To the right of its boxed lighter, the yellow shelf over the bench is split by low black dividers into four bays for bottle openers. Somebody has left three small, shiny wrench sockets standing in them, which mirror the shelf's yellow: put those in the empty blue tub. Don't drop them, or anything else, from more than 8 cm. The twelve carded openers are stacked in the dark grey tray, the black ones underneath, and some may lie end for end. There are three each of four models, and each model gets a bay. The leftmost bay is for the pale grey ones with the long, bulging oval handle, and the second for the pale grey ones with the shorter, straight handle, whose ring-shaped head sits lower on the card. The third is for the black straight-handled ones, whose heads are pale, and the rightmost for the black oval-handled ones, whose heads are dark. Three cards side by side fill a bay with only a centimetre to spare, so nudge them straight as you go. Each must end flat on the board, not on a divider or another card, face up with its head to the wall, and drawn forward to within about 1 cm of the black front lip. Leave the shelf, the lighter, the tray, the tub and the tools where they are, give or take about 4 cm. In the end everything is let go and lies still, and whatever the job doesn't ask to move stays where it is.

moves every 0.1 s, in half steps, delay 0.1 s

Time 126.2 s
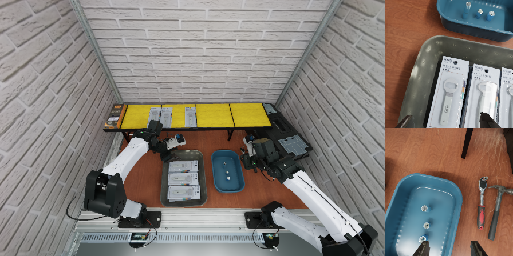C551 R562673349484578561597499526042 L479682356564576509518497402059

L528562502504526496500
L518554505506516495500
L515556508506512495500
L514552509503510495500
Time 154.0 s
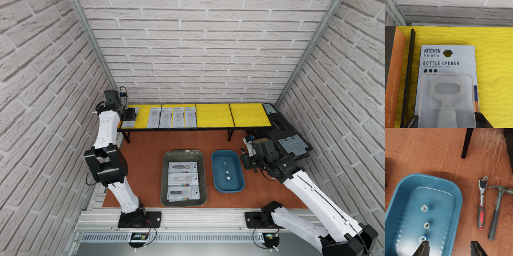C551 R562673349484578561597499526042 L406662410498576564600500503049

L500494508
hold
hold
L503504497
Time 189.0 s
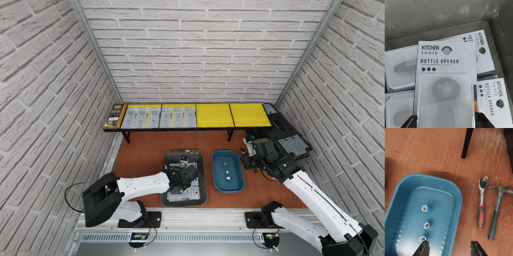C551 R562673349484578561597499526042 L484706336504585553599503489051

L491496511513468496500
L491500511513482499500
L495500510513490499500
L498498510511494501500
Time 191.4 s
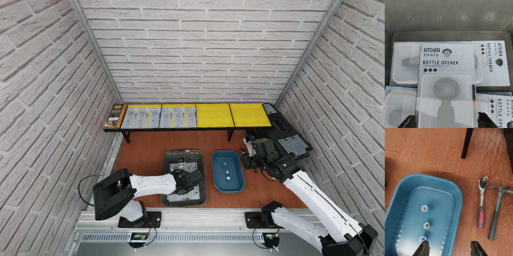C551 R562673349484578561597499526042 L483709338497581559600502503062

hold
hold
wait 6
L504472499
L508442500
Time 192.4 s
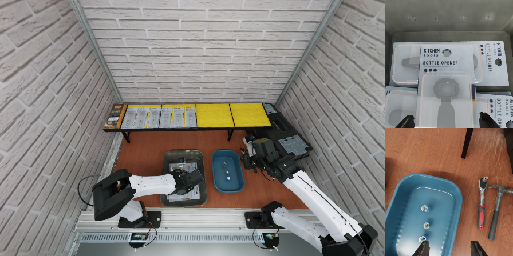C551 R562673349484578561597499526042 L483709338497581558600502503059

L510442502
R482504498500502500516 L500426503
R463506495500504500516 L482426498
R449510494500506500509 L473414494
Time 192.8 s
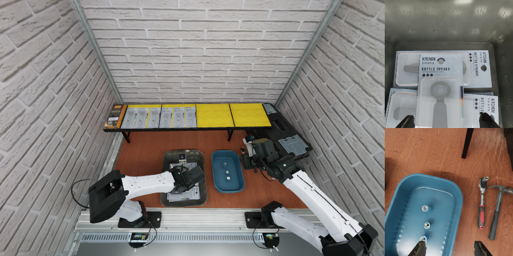C551 R559673348483578560596500528057 L484699338498581559600500503059

R467506500503510500500 L480432496
R462504502506514500500 L465456497497512505500
R449504503507518502500 L449478497497522508500
R426512499506516500500 L439480501498530507500
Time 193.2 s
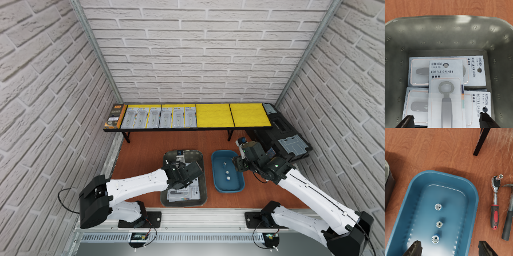C551 R550676346484579559596499528057 L480690338501581559600499500059

R423508502507520502500 L441484500498536507500
R423500507511524503500 L445490501497542505500
R422494509514524506500 L449494503497544505500
R422496509512524508500 L453492502497548503500
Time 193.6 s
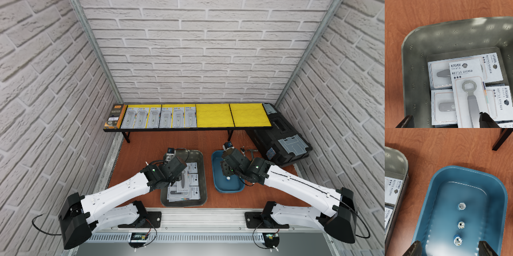C551 R536680343487580559597497526057 L468687339508581558599500487059

R422498506511524506500 L459490502497550503500
R420498504511522506500 L462490502499552501500
R419500503512522505500 L465492500499554501500
R422502500511520503500 L463494495499556501500
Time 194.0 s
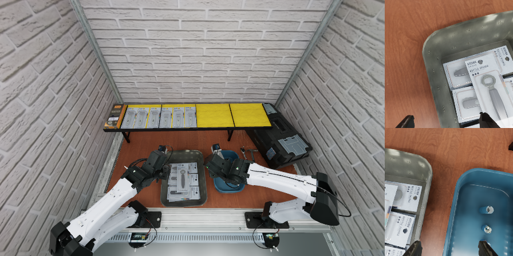C551 R521683342489579560598498520057 L457685341516581556596500472059

R422504500511520503500 L466494493497558500500
R424504499510520502500 L468492491499560499500
R428508498508518500500 L472486493500562497500
R429510496509518498500 L476476497503562495500
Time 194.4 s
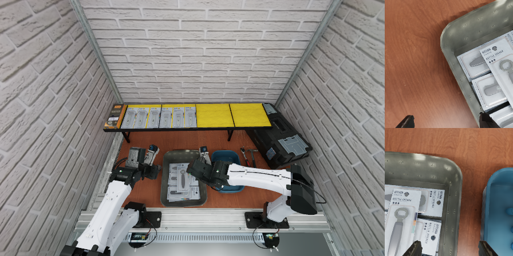C551 R506685341490577562599501515057 L445686341523583550590501456059

R431512495507516496500 L477470502505562493500
R431514492507516493500 L477468502507562493500
R434514492507516493500 L476468500509560492500
R463510495507514493500 L495472497509548492500
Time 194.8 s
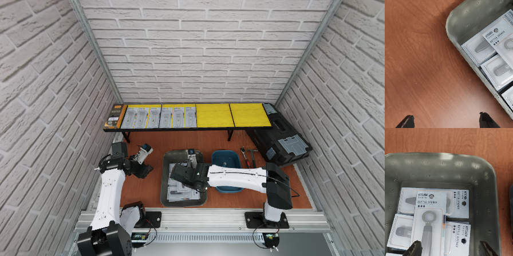C551 R491687339492577563600502510057 L436685342534585541579498439059

R480522496506512492500 L503474497512538492500
R492530500508510490500 L509476498510532491500
R483534499508508490500 L501476501508524490500
R482534498508506490500 L500476506506518492500
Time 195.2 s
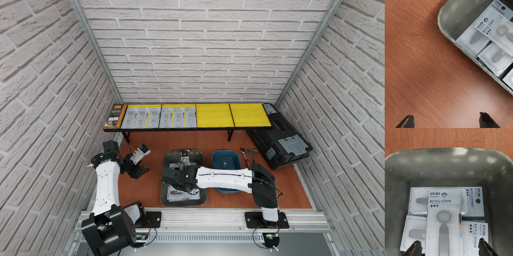C551 R486692338495577564600502506057 L434685341540584537569499428059

R485524498507506493500 L504478504506516492500
R496518501507506493500 L510478502505510490500
R503516503507504493500 L510480502505506490500
R507518505509504492500 L511480503505504490500
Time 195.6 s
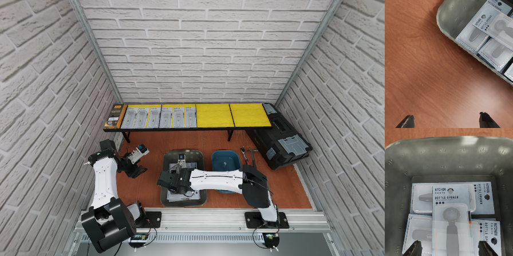C551 R483695338496577563600501504057 L433684342541584535565500424059

R507522505509502492500 L510480505505502490500
R508526503509502492500 L510480505503502489500
R511530501508502490500 L511480506503500489500
R514528501506502489500 L510484505503500492500
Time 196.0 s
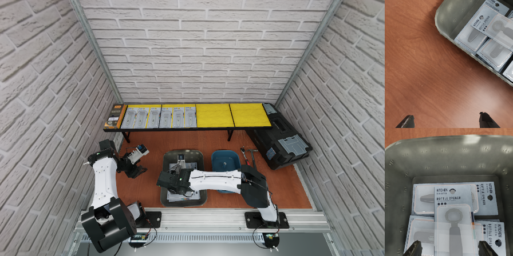C551 R482697338495577564600503504057 L433683342543583536564500423059

R514524501506502489500 L507492502500500494500
R514518501506502489500 L506496500
R514516501506502489500
R516516499506502489500
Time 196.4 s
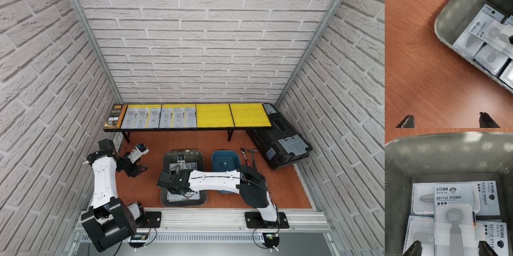C551 R482697338495577564600503504057 L434681342545581537564499423059

R514516501506502489500
R514514501505502490500
R513510499505502493500
R511504501
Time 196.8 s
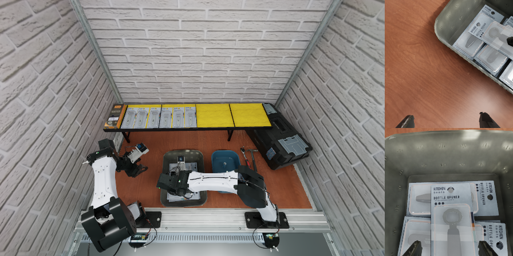C551 R483700338498575566600499503057 L434681342545581537564499423059

R506500500
hold
hold
hold
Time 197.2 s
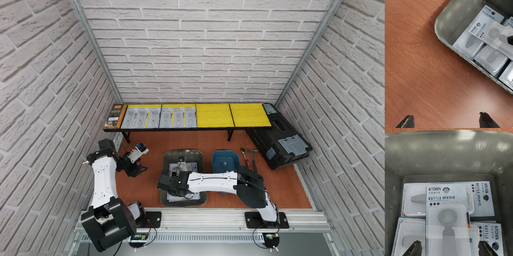C551 R484700338500575567600498503057 L434682342545581537565498424059

hold
R500516500500494500500
R501530501499490501500
R503534503499488501500
R496522504498490504500
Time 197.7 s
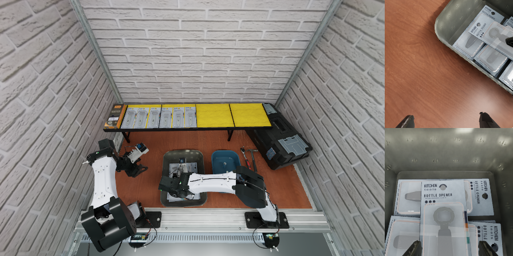C551 R486705337501575566600494505058 L434682342545581537565498424059

R484508506500494508500
R483504505498496510500
R488508505498498507500
R493516504
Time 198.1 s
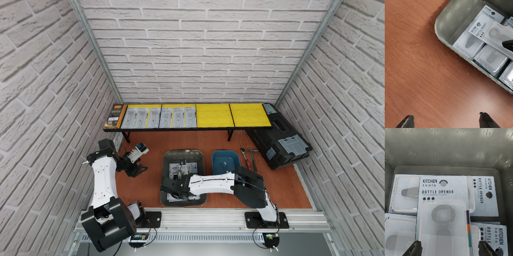C551 R485707338498574567600497507058 L434682342545581537565498424059

R493520504
R496518504
R496522504
R496524504
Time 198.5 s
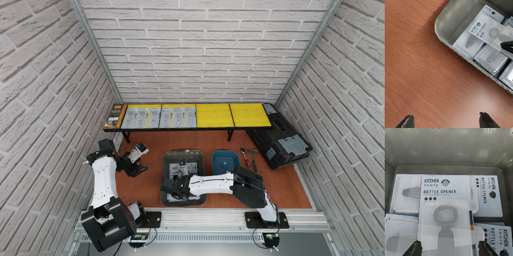C551 R485708338497574567600498507058 L434682342545581536565498424059

R496524504
R497518503
R497512503
R498510504
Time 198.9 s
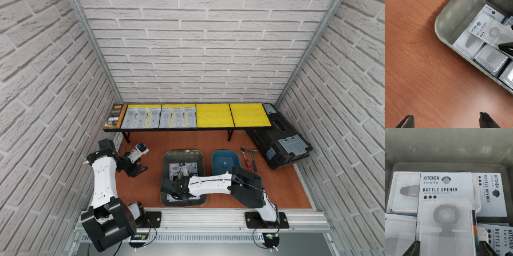C551 R484710338497574567600498507058 L434682342545581536565498424059

R498510504
R498508504
R500508503
R499508501
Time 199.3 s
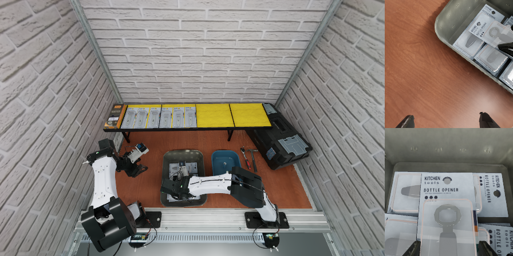C551 R484710338497574567600498507058 L434682342545581536565498424059

R499508499
R499508499
R499506499
R501506499
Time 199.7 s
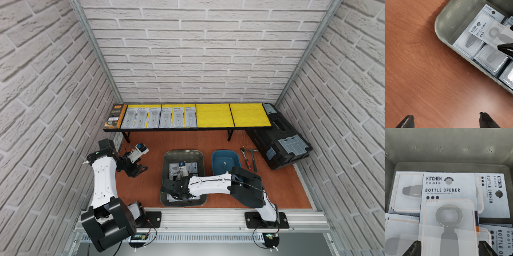C551 R484710338496574567600498508058 L434682342545581536565498424059

R501506499
R501506499
R501504499
R501504499
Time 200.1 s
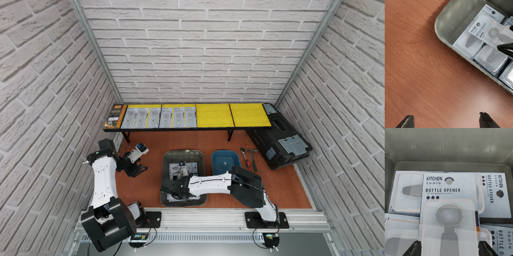C551 R484711338496575566600498508058 L434682342545581536565498424059

R501504499
R501504499
R501504499
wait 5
R501498499
R501496499
R501496499500500500495
R501496499500500500495
R501496499500500500494
R504496499499500499494
R503496497499500499494
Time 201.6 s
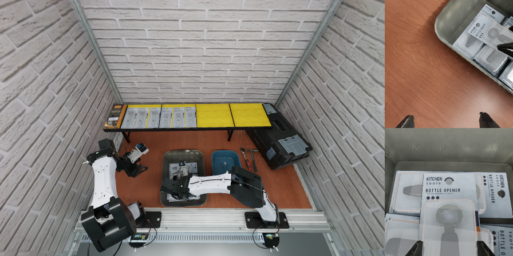C551 R483711338495575566600499508052 L434682342545581536565498424059

R503496497499500499494
R503496497500500500495
R501496499500500500495
R500496500500500500507
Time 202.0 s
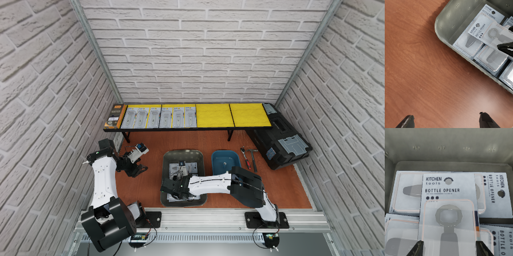C551 R483711338495575566600499508051 L434682342545581536565498424059

R500496500
R500496500
R500496500
R496466501
R493436501
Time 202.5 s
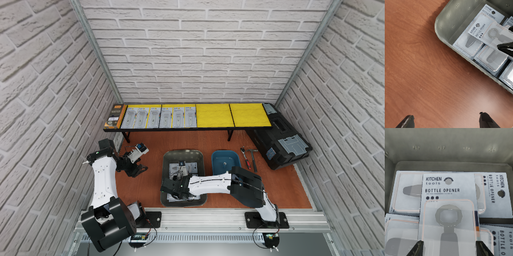C551 R483711338496575566600499508051 L434682342545581536565498424059

R491438502
R495416507
R501396510507502507500
R502370514508502512500
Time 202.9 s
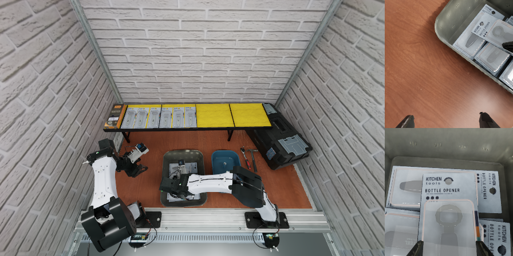C551 R486707336501578562599491509051 L434682342545581536565498424059

R495376515512502516500
R513384523512502516500
R537400529511502512500
R556404536511502509500
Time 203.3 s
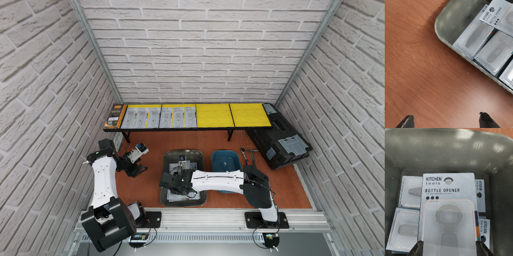C551 R488695337499578562599495509051 L434682342545581536565498424059

R544418531511502509500
R544422531512502511500 L516502491500508500500
R547426531511502509500 L535504482501514499500
R562424533511502509500 L550506474501520499500
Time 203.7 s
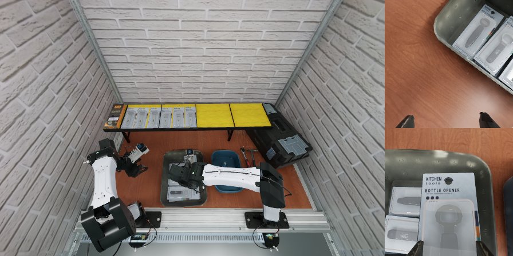C551 R497687340500578562599494508051 L436681342546581535562499422059

R545426532512502511500 L540508475500516500500
R545424532512502511500 L551514467499518499500
R548426532511500509500 L563518459496522498500
R562424533511500509500 L579520450496528498500
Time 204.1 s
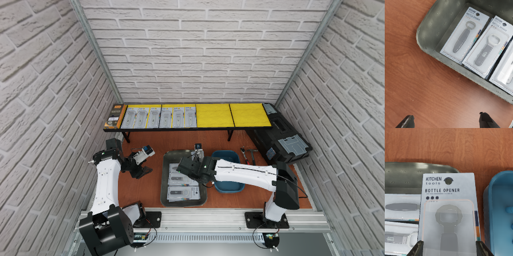C551 R505681343500578562600495507051 L443681339549581532553501415059

R549430531511500509500 L556516463496518498500
R548428529512500511500 L553518463494516500500
R549430528512500508500 L557520465494518500500
R562428530511500506500 L573522459496524501500
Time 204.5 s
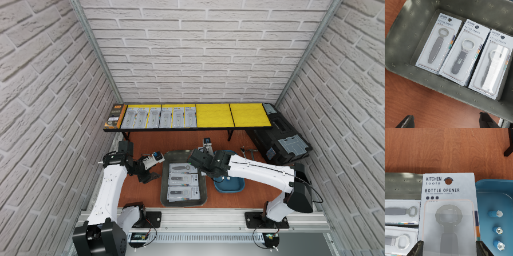C551 R516674347499578562600496507051 L456683332555581521537499407059

R549432528512502508500 L551518470497514500500
R549430528512500508500 L550518474499512501500
R554432527511500506500 L552518474499514501500
R563428532511500506500 L570520467499522501500
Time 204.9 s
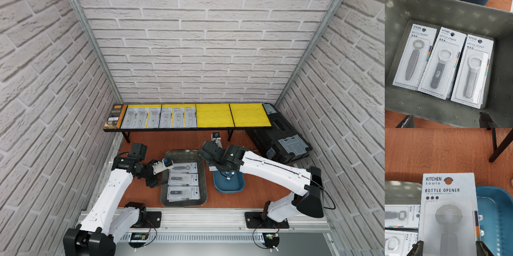C551 R524668349500578562600496506051 L465684327557581513525499403059

R552434528512500508500 L548518478499512501500
R551432527512498508500 L545520484500510500500
R551430527512498508500 L548526484501514501500
R561424532512498508500 L562530476501522501500
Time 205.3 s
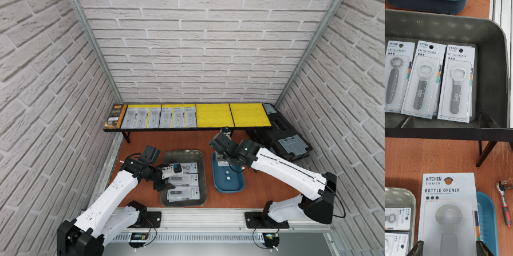C551 R535662353500579561600496505051 L476686320558581504509498400059

R547426528515500508500 L546526485501514501500
R545420532516498509500 L530544497503504500500
R549418537516498509500 L520564504
R561416544516498509500 L518584502503498500500
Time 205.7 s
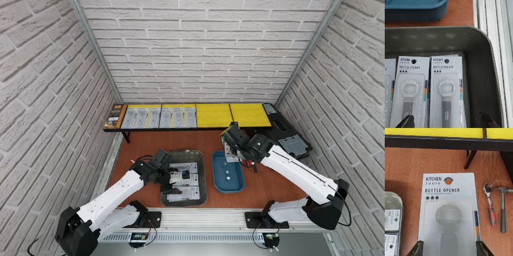C551 R545658356501581559600495504051 L482692317558582498499497400059

R546422536519498510500 L515564505
R542430540521496508500 L513544515507496496500
R544438549519494507500 L510534518509494495500
R557436564519496507500 L506542513506496497500
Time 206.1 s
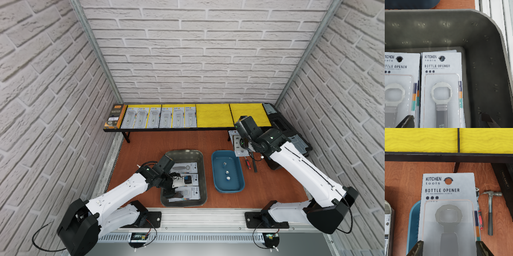C551 R555654360501581558600496503051 L484700316557582497499497400059

R541434557524496508500 L502536509
R531442564524494508500 L502522509
R530454575522494507500 L502510509506498497500
R542456591522496507500 L500510506
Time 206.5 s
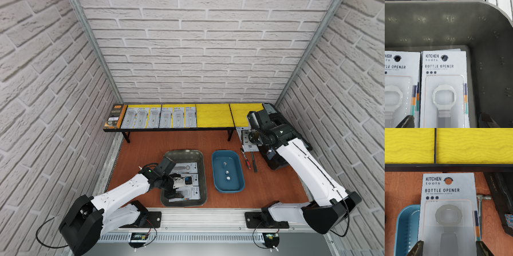C551 R563653365501582557600497503051 L484704317557582497499497400058

R531454580527496506500 L497510503
R527452581528494504500 L496512501
R532450584528494504500 L497508503
R544456597527496503500 L498504504
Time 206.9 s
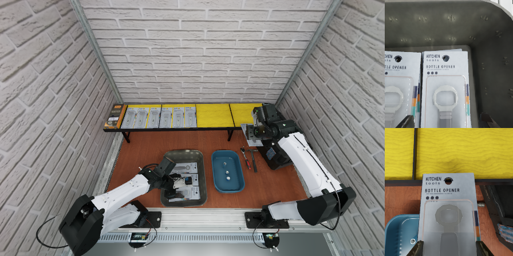C551 R571655374499583556600499503051 L484705317557582498499498400058

R536454586527498503500
R535452584528496502500
R538448587530496500500
R547448600530496500500
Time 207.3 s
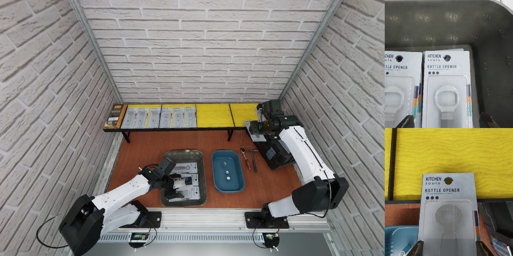C551 R579657383499583555600500502051 L484705317558582499500499400058

R542450586528498499500
R538456587528496499500
R536458588528496499500
R546462602528498499500
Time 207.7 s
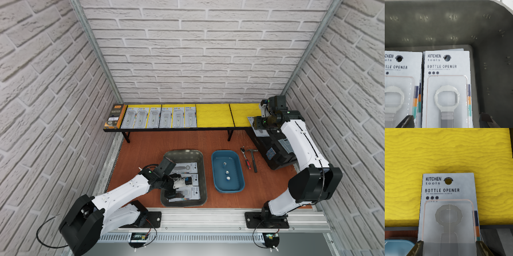C551 R585659391499583556600501502051 L484705317558582499500499400058

R542460589527500497500
R536462586527498497500
R530460581529496496500
R531460585529498496500
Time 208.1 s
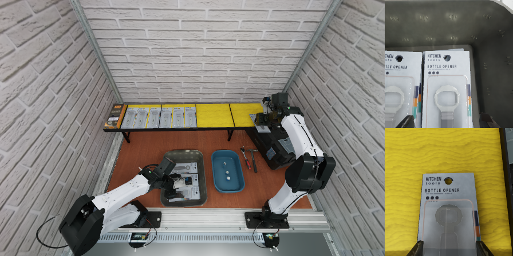C551 R592662400498583556600502502051 L484705317558582499500499400058

R531462580529498496500
R529462571526500496500
R521460556523500496500
R520458552523500496500
